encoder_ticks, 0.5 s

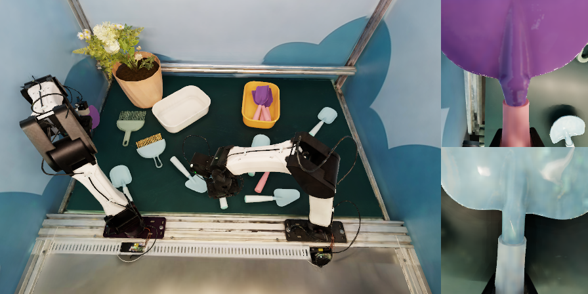R joints 70 110 72 -51 -1 56, 121 12 13, -2 -1 -100, 23 -97 0, 22. L joints 38 109 94 -75 0 28, 284 517 113, -1 0 -100, 14 -99 0, 22. Camera -189 27 820, 54 -1 -84, 2 -100 2
2847,3302,2862,1472,2033,2683,22,2480,3286,3114,1195,2054,2365,22

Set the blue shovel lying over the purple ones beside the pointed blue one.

2846,3246,3002,1274,2040,2682,9,2480,3286,3114,1195,2054,2365,9
